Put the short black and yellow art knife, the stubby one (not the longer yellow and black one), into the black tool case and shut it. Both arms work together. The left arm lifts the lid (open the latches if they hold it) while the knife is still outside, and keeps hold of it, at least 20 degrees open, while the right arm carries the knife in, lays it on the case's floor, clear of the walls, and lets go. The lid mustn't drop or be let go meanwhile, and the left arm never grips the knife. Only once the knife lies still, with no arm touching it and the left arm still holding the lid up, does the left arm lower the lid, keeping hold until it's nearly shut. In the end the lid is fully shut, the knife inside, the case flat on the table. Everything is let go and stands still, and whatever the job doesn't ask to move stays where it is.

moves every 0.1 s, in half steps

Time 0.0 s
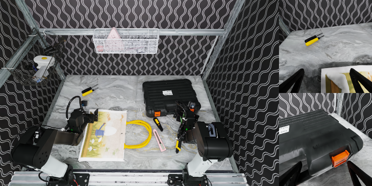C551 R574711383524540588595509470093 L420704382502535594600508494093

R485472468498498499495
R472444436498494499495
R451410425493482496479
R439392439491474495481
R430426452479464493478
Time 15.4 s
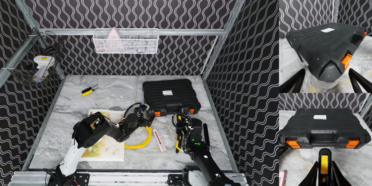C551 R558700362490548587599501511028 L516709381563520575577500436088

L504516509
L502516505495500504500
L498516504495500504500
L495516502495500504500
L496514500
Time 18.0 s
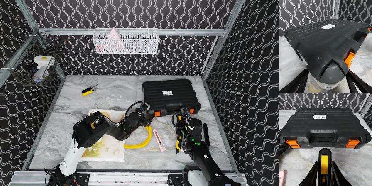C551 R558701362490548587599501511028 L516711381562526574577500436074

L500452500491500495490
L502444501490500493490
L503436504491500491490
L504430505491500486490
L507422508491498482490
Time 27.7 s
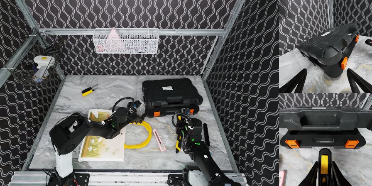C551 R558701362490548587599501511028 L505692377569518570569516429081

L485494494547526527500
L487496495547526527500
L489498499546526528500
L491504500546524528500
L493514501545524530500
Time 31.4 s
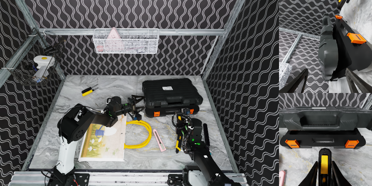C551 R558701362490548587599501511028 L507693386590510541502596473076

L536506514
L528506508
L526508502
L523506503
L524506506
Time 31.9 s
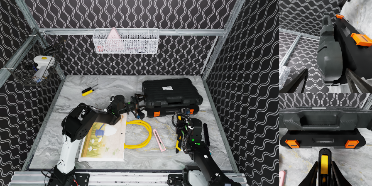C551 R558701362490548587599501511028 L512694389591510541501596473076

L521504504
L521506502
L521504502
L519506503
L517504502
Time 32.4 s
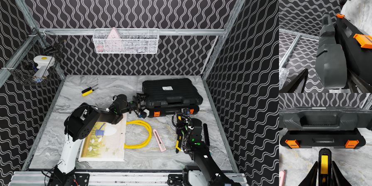C551 R558701362490548587599501511028 L514694390591510541501596473076

L515504501
L514504498
L511504497
L509504496
L508504497
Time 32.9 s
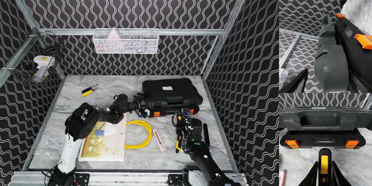C551 R558701362490548587599501511028 L515694390591511541501596473076

L508502497
L506502497
L504500497
hold
hold
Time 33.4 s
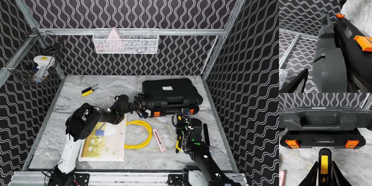C551 R558701362490548587599501511028 L516695390590511542501596473076

hold
hold
L500500500498500499460
L500500500498500499460
L500500500500500500460
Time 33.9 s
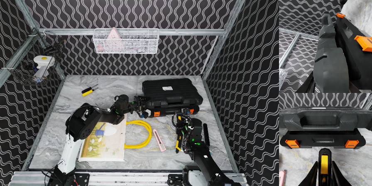C551 R558701362490548587599501511028 L516695390590511542501596472039

L500500500500500500462
L500500500500500500462
L500500500500500500462
L500488500
L500476500
L500472500
L500468500
L500466500
L500464500
L500464500
L500464500
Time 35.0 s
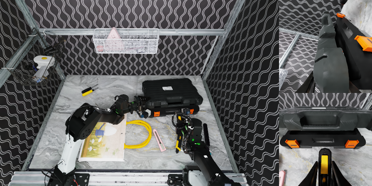C551 R558701362490548587599501511028 L516695390590511542501596472039

L500466500
L500466500
L500468500
L499472497
L499478497
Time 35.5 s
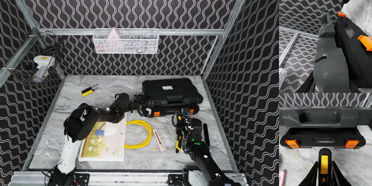C551 R558701362490548587599501511028 L516693391589514543500595470039

L500480496505502496490
L500480496506504497490
L500482496506504497490
L500482496506504497490
L500484496506504497490
L503484495506504497490
L503484495506504497490
L503484495506504497490
L503484495506504497490
L503484495506504497490
L503484495505504496490
L502486496505504496490
L503486495505504496490
L503486495505504496490
L503486495505504496490
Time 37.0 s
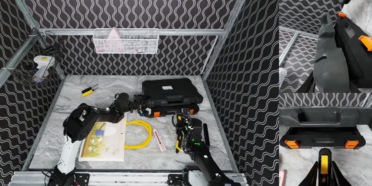C551 R558701362490548587599501511028 L516693390589514543500595469039

L504486497506502497490
L504488497506502497490
L504488497506502497490
L503488499506502497490
L503488499506502497490
L503488499
L503488499
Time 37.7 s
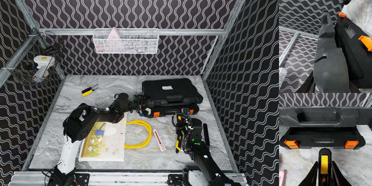C551 R558701362490548587599501511028 L516693390589513543501595469039

L503488499
L504488500
L504488500
L502488501
L502490501
L503490499
L502480505497500496490
L501468512490500497490
L502462514487500495490
L501454519482500495490
L501448523479500496490
L501444525477498497490
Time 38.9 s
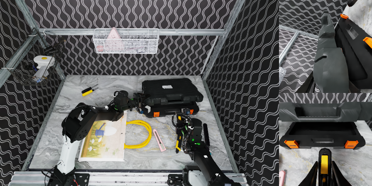C551 R558701362490548587599501511028 L515689392590514541501593464039

L501442528474498498490
L500442530474496498490
L500442531474496498490
L500442531474494498490
L500444534473494500490
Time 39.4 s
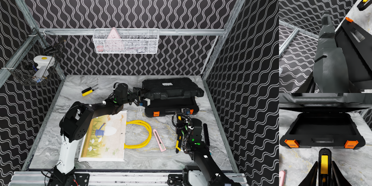C551 R558701362490548587599501511028 L515683396591518537502588452039

L499446536471494499490
L499448536471492499490
L499452536473492500490
L499456536476492499490
L499460538476494499490
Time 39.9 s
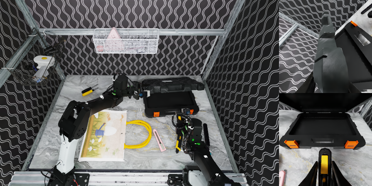C551 R558701362490548587599501511028 L515676400591522535504579439039

L499466538478494500490
L500470538480494499490
L501474537482494500490
L499476536482494500490
L499478536482494500490
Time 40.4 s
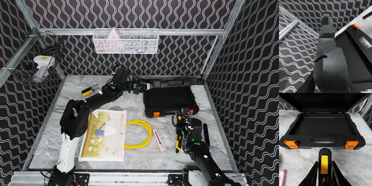C551 R558701362490548587599501511028 L514671405591525533505572431039

L500480534484494501490
L500482534485494499490
L501486532487494500490
L500488531487494500490
L500488530488494501490
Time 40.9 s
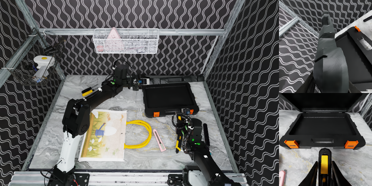C551 R558701362490548587599501511028 L514669408592526530505567426039

L500490527488494501490
L501494523491494500490
L501496521493492501490
L500496518495492502490
L500496518495492502490
L500496518495492502490
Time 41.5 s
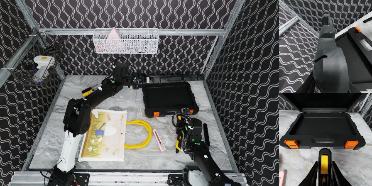C551 R558701362490548587599501511028 L514668409592527530505566425039

L500496518495492502490
L501498516496494500490
L501500512497494501490
L502502510499494502490
L502502510499494502490
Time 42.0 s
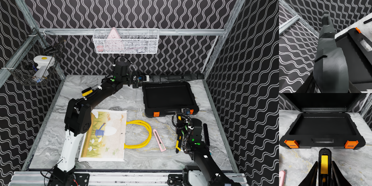C551 R558701362490548587599501511028 L514667410592527529505564423039

L500504509499494502490
L501504507500494500490
L501504507502494501490
L501504507502494501490
L501504507502494501490
L499504506
L500504504
L500504504
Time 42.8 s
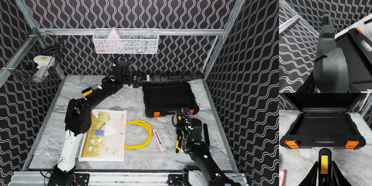C551 R558701362490548587599501511028 L514667410591527530506564423039

L500504504
L498506504
L496506503
L496506503
L495506502
R494500529503502499500 L495506502
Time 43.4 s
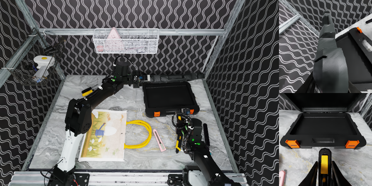C551 R558701362490548587599501511028 L515667411591527531507564423039

R490502558504502500500 L497506501
R484496587511502501500 L497506501
R491476574518504500500 L497506501
R494450585529504501500 L496504503
R494444594530504502500 L497504501
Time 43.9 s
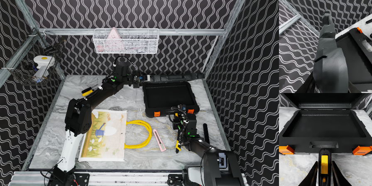C551 R556706372491550586599501510028 L515667411591527531507564424039

R494456603526504502500 L497506501
R491460604526502502500 L497504501
R491458604529502501500 L497504501
R490460596528502503500 L497504501
R490460596528502503500 L497504501
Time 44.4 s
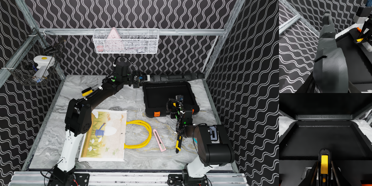C551 R555705390491542590600501510028 L515667411591527531507564424039

R490460596526502502500 L497504501
R492464586524500501500 L497504501
R489476587520500501500 L497504501
R489488587517500502500 L497504501
R489494573512500502500 L497504501
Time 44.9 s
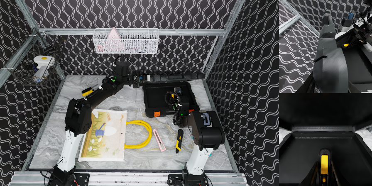C551 R554704407491534594600500510028 L515667411591527531507564424039

R491514556502500501500 L498504499
R491532543491500500500 L500504500
R492530532491502500500 L500504500
R493538521480502499500 L500504500
R494542512474500498500 L500504500
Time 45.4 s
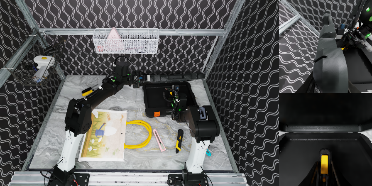C551 R553708414491537592600500510028 L515667411591527531507564424039

R494542515470500498500 L500504500
R495546513465500498500 L500504500
R496552507463500497500
R495554504463500497500
R496546498472500497500
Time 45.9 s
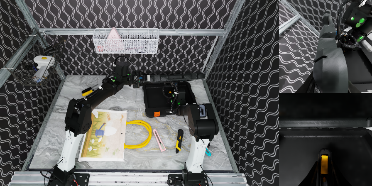C551 R553712418491551585600501510028 L515667411591527531507564424039

R496544495472500497500
R495540497475500496500
R495532502479500498500
R496530503479500496500
R495532502477500497500
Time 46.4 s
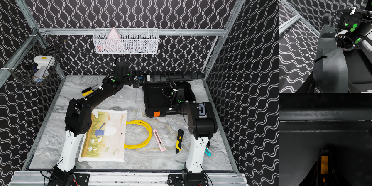C551 R553716418492561579600501509028 L515667411591527531507564424039

R495528502479500496500
R495524497486500497500
R495522493490500497500
R497522494490500497500
R496520495492500498500
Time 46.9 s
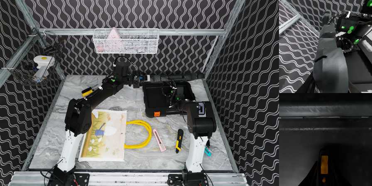C551 R553717418493565576600501509028 L515667411591527531507564424039

R495518497492500498500
R496516500494500499500
R496516500494500499500
R496516500
R496514498
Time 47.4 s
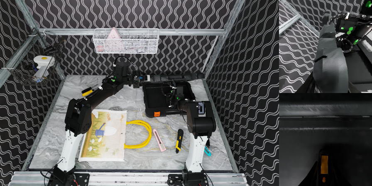C551 R553718419493566575600501509028 L515667411591527531507564424039

R496514495
R498514495
R498514495
R499514493
R497512492
R499512493
R499512493
R499512493
R499512493
R499512493
R499512493
R499510493
R499510493
R499510493
R499510493
R499510493
R499508493
R499508493
R499508493
R499508493
R499508493
R499508493
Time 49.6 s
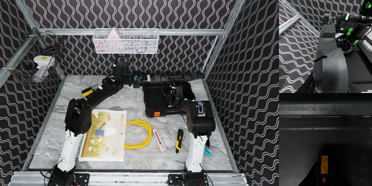C551 R553718419493566575600500509028 L515667411591527531507564424039

R499508493496500498519
R501508494496500500519
R501502498498500499512
R508490506
R506490505
R506490505
R508482497509500500500
R506472488515500501500
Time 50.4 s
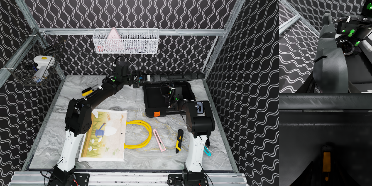C551 R552720417493567574600500509045 L515667411591527531507564424039

R505472487515500501500
R502470492511500501500
R502472501508500502500
R501472503508500502500
R501472503508500502500
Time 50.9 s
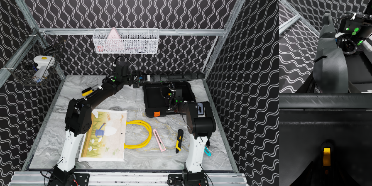C551 R552720415493566575600500509045 L515667411591527531507564424039

R501472503508500502500
R503472504508500502500
R501474507509500500500
R501474512509500500500
R500474513509500500500
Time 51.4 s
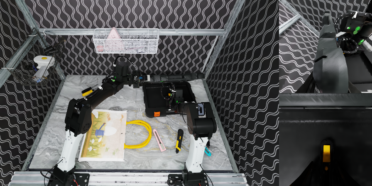C551 R552720414493566575600500509045 L515667411591527531507564424039

R500474513509500500500
R500474513509500500500
R500478513509500500500
R500482513507500499500
R501486512507500499500
R499486511506500501500
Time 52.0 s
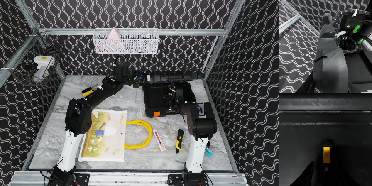C551 R552719415493565576600500509045 L515667411591527531507564424039

R500488509
R501492507
R500494504
R498496504
R498496504
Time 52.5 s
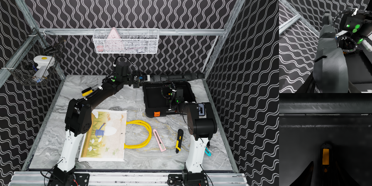C551 R552718416493563577600500509045 L515667411591527531507564424039

hold
hold
hold
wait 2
R500492487504500500500
R502484474512500499500
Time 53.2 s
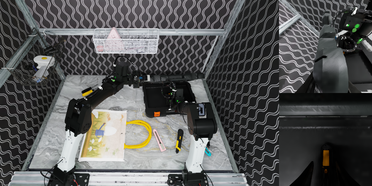C551 R552716416493562578600501509045 L515667411591527531507564424039

R504474457520500501500
R504474448522500500500
R505470442524500501500
R507464438526500502500
R507462429526500502500
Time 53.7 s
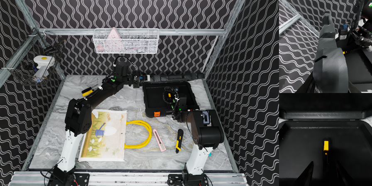C551 R553710404492551586600500509045 L515667411591527531507564424039

R508464423524500501500
R508470419517500502500
R510478415511500501500
R509488435
R508500432
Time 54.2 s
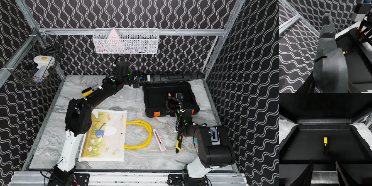C551 R555701390491540591600501509045 L515667411591527531507564424039

R507510422
R508518421492500498500
R508520414488500498500
R509530412483500498500
R509540405479500498500
